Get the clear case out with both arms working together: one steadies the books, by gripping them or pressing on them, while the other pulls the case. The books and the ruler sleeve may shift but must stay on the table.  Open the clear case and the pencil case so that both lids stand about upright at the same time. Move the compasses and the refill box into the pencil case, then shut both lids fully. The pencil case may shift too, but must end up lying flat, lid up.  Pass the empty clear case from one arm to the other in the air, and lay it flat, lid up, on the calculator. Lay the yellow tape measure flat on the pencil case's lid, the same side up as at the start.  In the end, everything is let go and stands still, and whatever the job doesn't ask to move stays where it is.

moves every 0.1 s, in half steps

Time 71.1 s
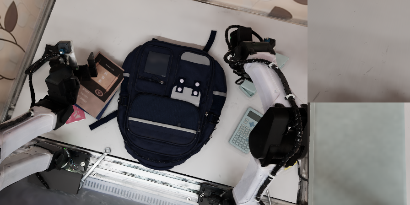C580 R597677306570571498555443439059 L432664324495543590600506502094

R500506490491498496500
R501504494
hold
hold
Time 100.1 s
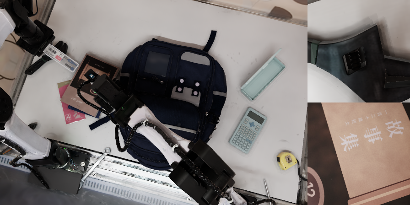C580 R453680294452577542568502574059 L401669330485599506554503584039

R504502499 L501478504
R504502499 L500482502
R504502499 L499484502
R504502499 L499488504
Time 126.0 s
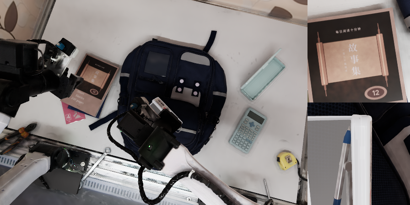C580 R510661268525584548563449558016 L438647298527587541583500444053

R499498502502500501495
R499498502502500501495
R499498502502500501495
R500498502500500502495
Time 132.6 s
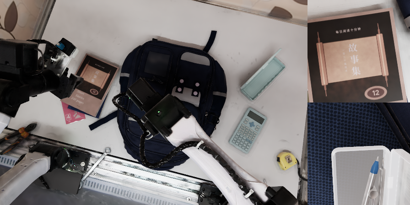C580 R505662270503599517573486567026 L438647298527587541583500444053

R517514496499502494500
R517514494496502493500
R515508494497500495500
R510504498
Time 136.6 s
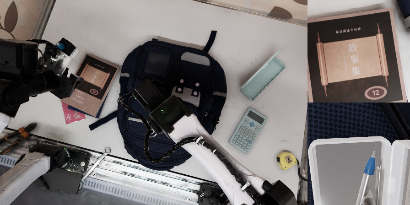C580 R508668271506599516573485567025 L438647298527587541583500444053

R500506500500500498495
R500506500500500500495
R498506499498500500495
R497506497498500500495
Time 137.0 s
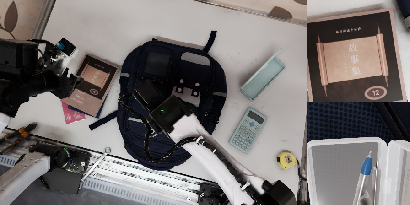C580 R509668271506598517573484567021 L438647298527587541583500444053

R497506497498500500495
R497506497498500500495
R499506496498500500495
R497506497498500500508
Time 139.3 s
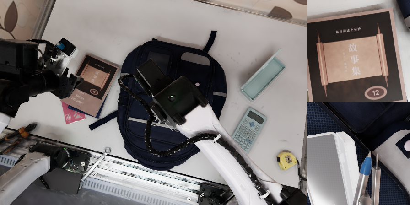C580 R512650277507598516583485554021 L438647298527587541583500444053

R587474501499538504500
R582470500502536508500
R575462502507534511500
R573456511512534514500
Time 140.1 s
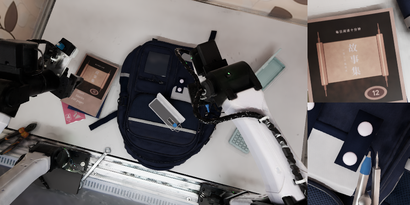C580 R539654284507599512598490519021 L438647298527587541583500444053

R565460513511534512500
R569460514511536512500
R570462516511536512500
R563464513511532512500
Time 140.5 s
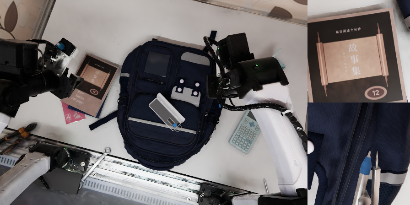C580 R551655289506599513600494500021 L438647298527587541583500444053

R567466514511534512500
R568470518509536512500
R562472516509534510500
R563474522509534510500
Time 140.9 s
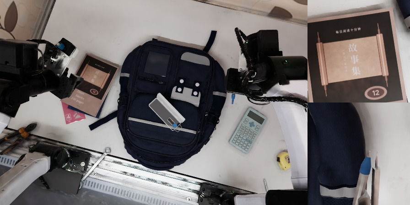C580 R564656292504599514598498481021 L438647298527587541583500444053

R565472529509536510500
R560468533511534510500
R562466534511534510500
R565466531511536510500
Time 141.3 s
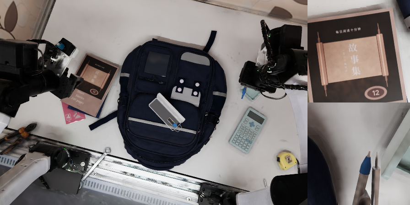C580 R576657296503599515593502464021 L438647298527587541583500444053

R561466528511534510500
R564468527511536510500
R565468529511536510500
R559466531511534510500
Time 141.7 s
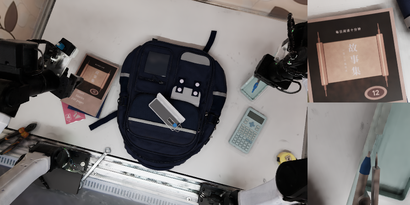C580 R589659301502599517585507447021 L438647298527587541583500444053

R563468530509536510500
R564470527509538510500
R557470523507534511500
R554486518504528509500
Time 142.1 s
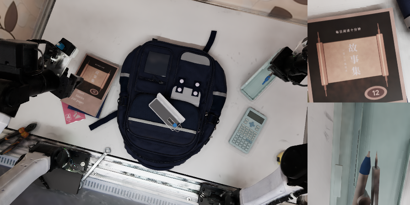C580 R601661307502598519574512433021 L438647298527587541583500444053

R545496514504520507500
R538502513503514505500
R521488511505508503500
R516482517506504501500
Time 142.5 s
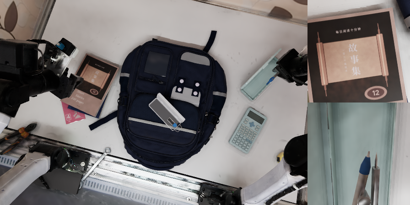C580 R608668307500599516568512427021 L438647298527587541583500444053

R513478518508502500500
R513480518510500500500
R512482516508500500500
R511480512508500500500
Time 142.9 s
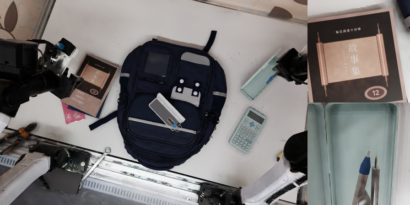C580 R610671309500598518567513427021 L438647298527587541583500444053

R511480510506500499500
R507478511506498499500
R505476511506498499500
R507476511506498499500
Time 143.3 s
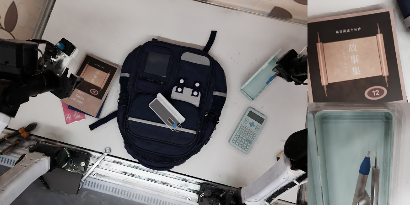C580 R612674310500598517567513427021 L438647298527587541583500444053

R507470511506498499500
R504464509508498498500
R500460510508498498500
R498458509508498498500
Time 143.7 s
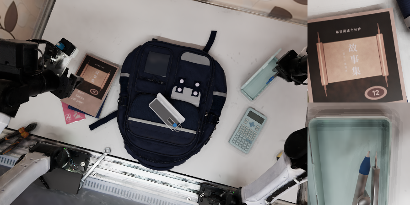C580 R613675310500598518567513427021 L438647298527587541583500444053

R498458507506498499500
R495458505506498499500
R497460505506498499500
R496468501
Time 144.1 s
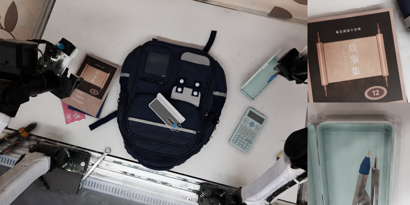C580 R613673311500598519567514427021 L438647298527587541583500444053

R498472499
R498474499
R500476500
R500480502
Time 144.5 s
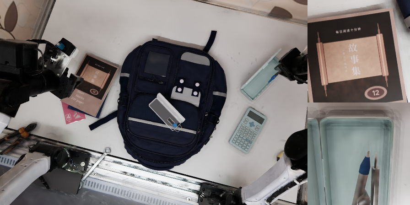C580 R613671310500598519567514427021 L438647298527587541583500444053

R502488501
hold
hold
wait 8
R496528501
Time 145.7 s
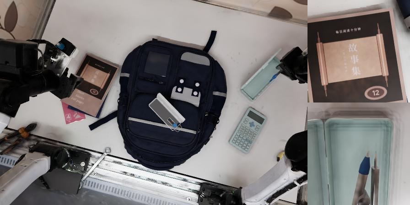C580 R613670311501598521568515428021 L438647298527587541583500444053

R494546499
R493556496
R493554496499498502500
R495542503
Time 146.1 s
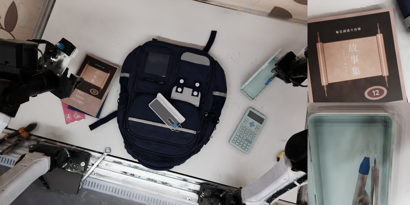C580 R612676310500598520568514428021 L438647298527587541583500444053

R495538505
R494540499
R493538498
R491536498
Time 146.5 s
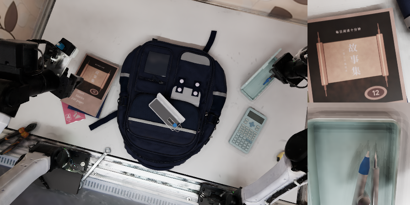C580 R612680310500598521568515428021 L438647298527587541583500444053

R491536498
R491538498
R489538497
R489534497
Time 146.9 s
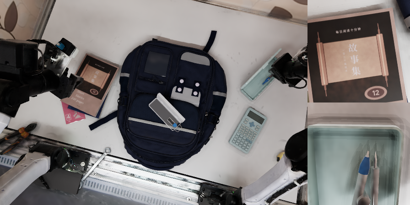C580 R613681311501597523568516428021 L438647298527587541583500444053

R488534495
R488530493
R488530493
R488530493494500501500
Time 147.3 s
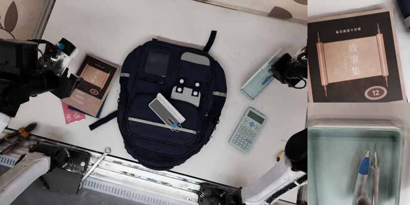C580 R613681311501597523568516428021 L438647298527587541583500444053

R488530493495500503500
R490526492495500503500
R493520496
R497516497
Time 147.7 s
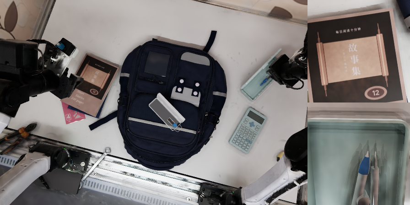C580 R612683310501598522568516429021 L438647298527587541583500444053

R497516497
R497512497
R497510497
R497510497
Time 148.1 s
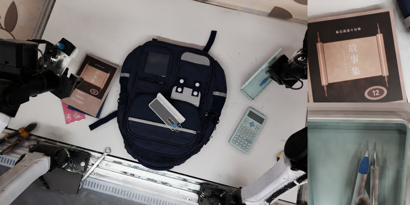C580 R612684311500598522568516428021 L438647298527587541583500444053

R497508497
R497508497
R499506496
R499506496
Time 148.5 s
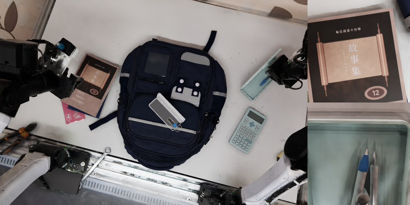C580 R612684311500598522568516428020 L438647298527587541583500444053

R499504496
R499504496
R497504497
R499504496
R499504496
R497504497
R499504496
R499504496
R499504496
R499504496498500500514
R497502497498500500506
hold
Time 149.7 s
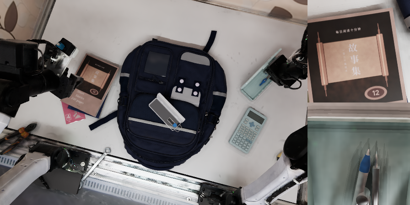C580 R611685311500598521568516428029 L438647298527587541583500444053

R503498495
R501498498
R501498498
R501498498
R501470496
R501444494
R503408487
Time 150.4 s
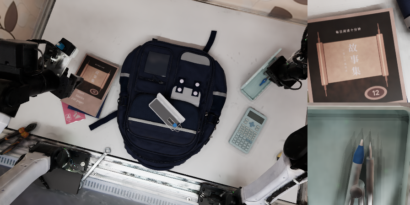C580 R610685308498598517568514428027 L438647298527587541583500444053

R505372486
R499342486511496493500
R502358491517496492500
R491346482518494489500
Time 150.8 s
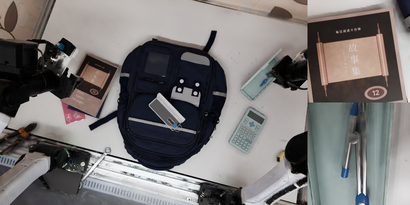C580 R608674304496599513568512428027 L438647298527587541583500444053

R472368480519478487500
R450388471517464486500
R430412468517454484500
R425426473518450481500
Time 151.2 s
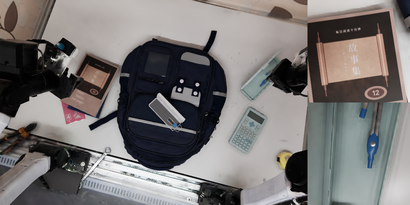C580 R598665297496599513578511439027 L438647298527587541583500444053

R448434488520460483500
R456434496524462482500
R456434498526460481500
R460438497525466484500
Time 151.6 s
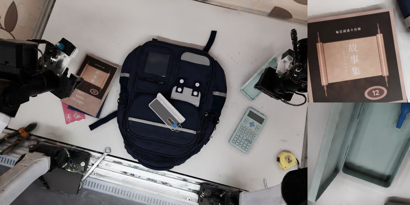C580 R588663291496599512589509456027 L438647298527587541583500444053

R452434497525462484500
R450436496525460484500
R458442498523466484500
R452440495523464484500
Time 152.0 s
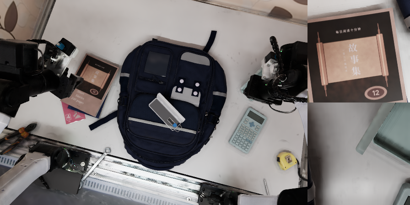C580 R578661286497599513596507473027 L438647298527587541583500444053

R447440493525462486500
R455444493523466486500
R449442492524464488500
R447444493524462488500
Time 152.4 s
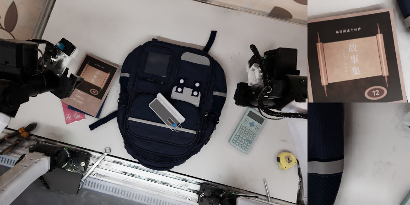C580 R568658282497599514600504492027 L438647298527587541583500444053

R453450493522466488500
R446448491522464488500
R444446489522464488500
R452450491522468490500
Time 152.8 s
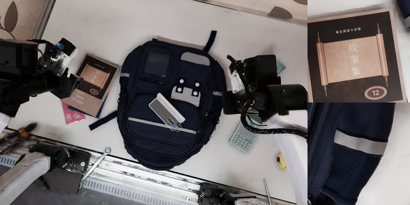C580 R557656278498599515599500511027 L438647298527587541583500444053

R447450486520466491500
R444452483520464491500
R451454485518468491500
R444452481519466493500
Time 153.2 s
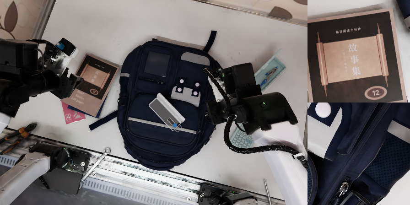C580 R547655273498599517596497529027 L438647298527587541583500444053

R442452481519464493500
R451454483517470494500
R444454481517466494500
R441454479517466494500
